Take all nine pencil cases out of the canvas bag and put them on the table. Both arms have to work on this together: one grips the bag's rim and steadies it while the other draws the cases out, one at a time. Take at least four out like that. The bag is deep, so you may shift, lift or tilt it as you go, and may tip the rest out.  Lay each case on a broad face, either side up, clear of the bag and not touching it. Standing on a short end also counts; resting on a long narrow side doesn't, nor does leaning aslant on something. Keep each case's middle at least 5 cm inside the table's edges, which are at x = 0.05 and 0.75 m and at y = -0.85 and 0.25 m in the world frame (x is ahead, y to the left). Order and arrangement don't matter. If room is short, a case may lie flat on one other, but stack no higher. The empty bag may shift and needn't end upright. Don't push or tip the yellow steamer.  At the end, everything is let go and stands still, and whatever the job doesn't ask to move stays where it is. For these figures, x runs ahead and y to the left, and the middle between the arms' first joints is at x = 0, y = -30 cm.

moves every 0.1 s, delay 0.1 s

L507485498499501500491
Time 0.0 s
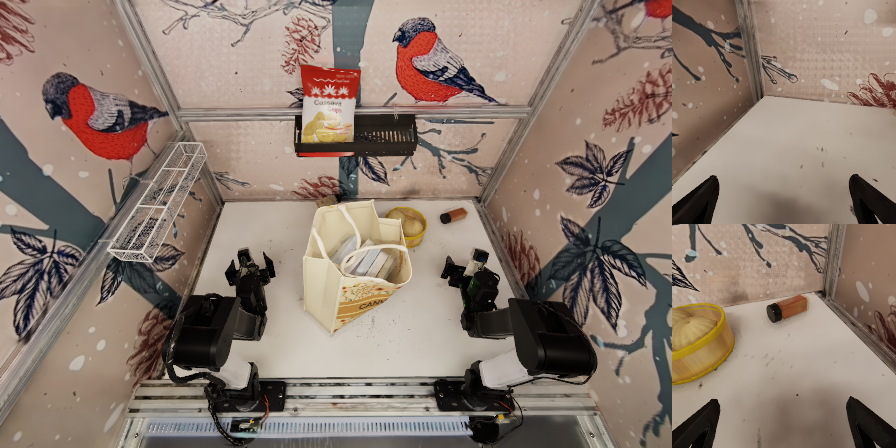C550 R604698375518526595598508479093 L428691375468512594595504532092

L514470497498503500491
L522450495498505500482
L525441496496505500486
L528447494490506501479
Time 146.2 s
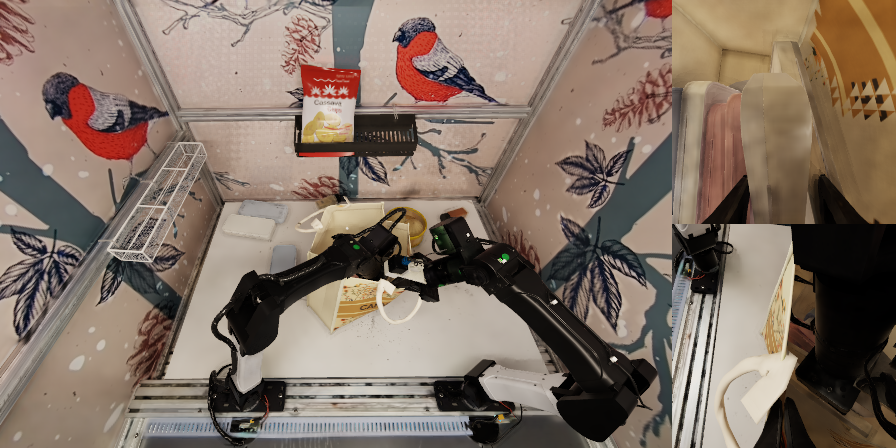C550 R533655329430570511503487599004 L531687355534589529573495432047

L500496503
L499495503
L498495503
L496495505503499500494
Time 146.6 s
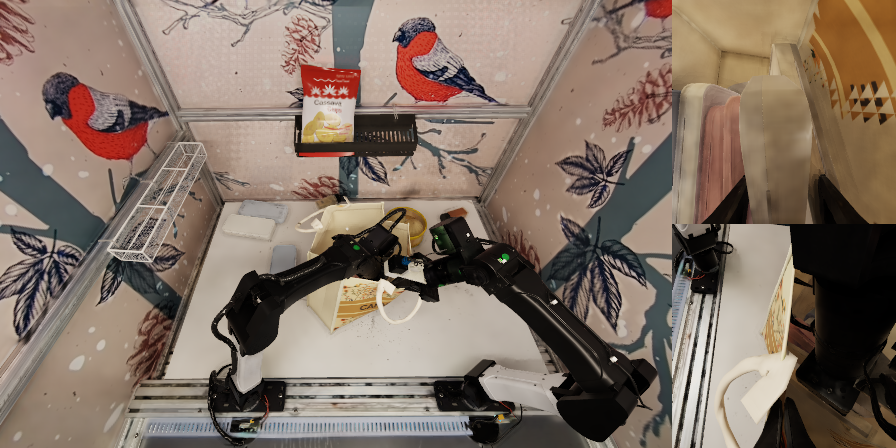C550 R533655329430570511503487599004 L531688355535589530573494431047

L494495507503499501494
L493495508504498502492
L490495510505498503489
L488495512505497503490
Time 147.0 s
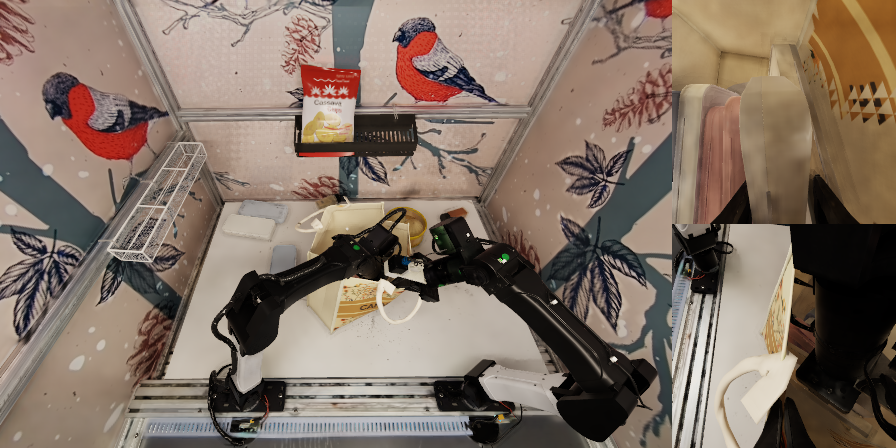C550 R533655329430570511503487599004 L531687355535589530572494431037

L488496512505497503500
L488495512505497503489
L488495512505497503494
L488495512505497503494
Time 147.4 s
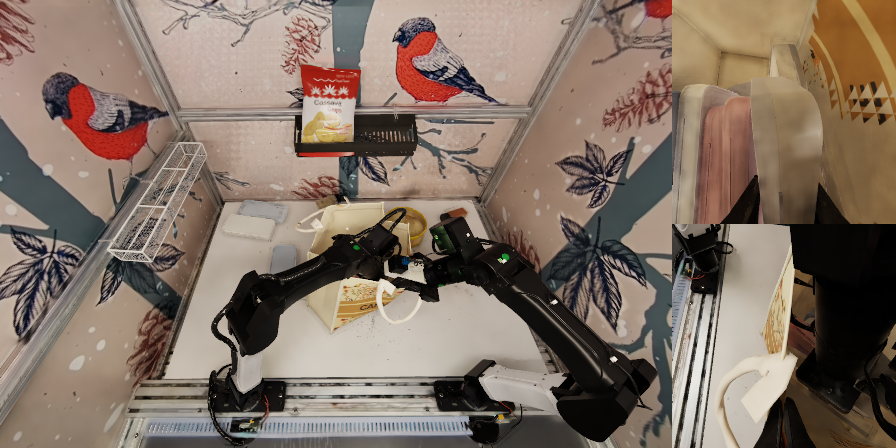C550 R533655329430570511503487599004 L531687355535589530572494431032

L488495512505497503494
L488495512505497503504
L488496511505497503500
L489496511505497503500
L489496510505498503500
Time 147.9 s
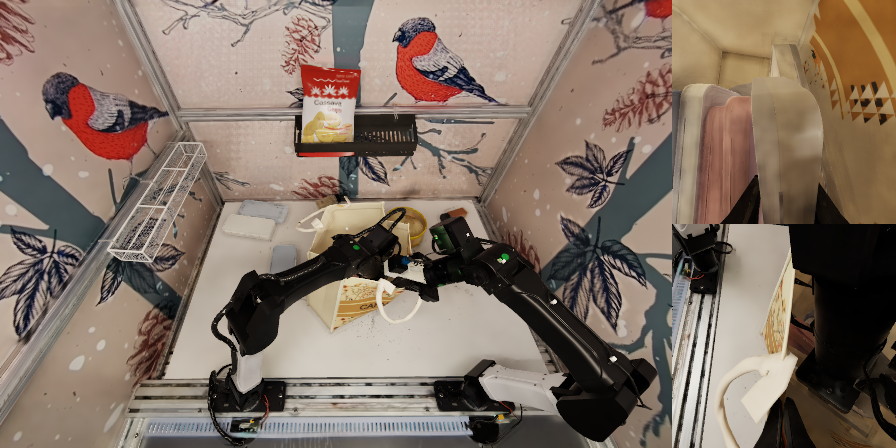C550 R533655329430570512503487599004 L531687356535589530572494431031

L489496510504498503500
L489496509504498503500
L489496509504497503500
R501500498 L489496509504497503500
R501500498 L489496509504497503500
R501500498 L489496509504497503514
R501500498 L489496509504497503500
R501500498 L490496508504497503496
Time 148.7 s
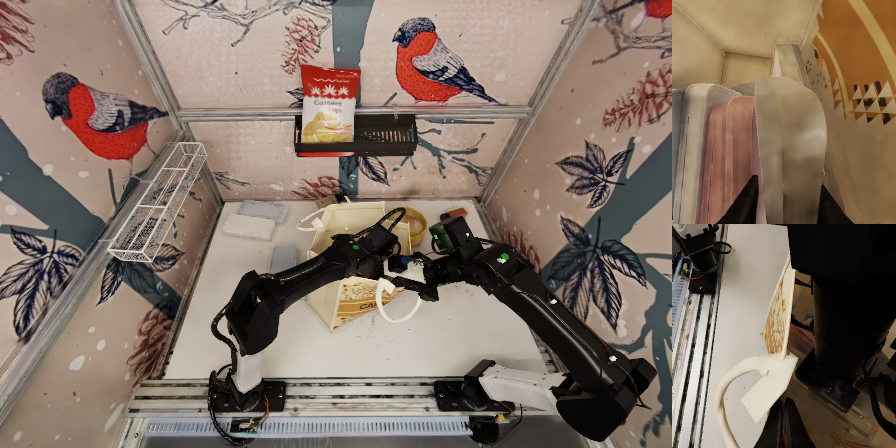C550 R533655330430570512504487599004 L530687357534589531572496431040

R501500498 L494496505503498502490
R501500497 L493496505503498502493
R501500497 L492497506502497502500
R501500497 L492497506502497502500
